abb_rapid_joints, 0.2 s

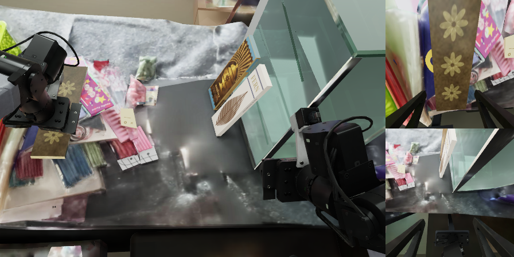R joints 20 54 76 -81 13 14, 193 -274 268, 54 -3 -84, 4 -100 6, 91. L joints -21 105 88 -64 -1 -14, 358 184 109, 15 -2 -99, -12 -99 1, 91. Camera -11 3 830, 44 -17 -88, -6 -99 15
T_ROB_R: MoveAbsJ [20.4,53.6,76.5,-81.5,13.2,14.3], vmax, fine, tool0;
T_ROB_R: g_MoveTo 91.2;
T_ROB_L: MoveAbsJ [-20.6,105.0,88.1,-63.5,-0.9,-13.6], vmax, fine, tool0;
T_ROB_L: g_MoveTo 91.4;

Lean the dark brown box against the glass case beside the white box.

T_ROB_R: g_MoveTo 91.9;
T_ROB_L: MoveAbsJ [-20.3,106.9,85.4,-56.2,-0.7,-12.4], vmax, fine, tool0;
T_ROB_L: g_MoveTo 92.0;
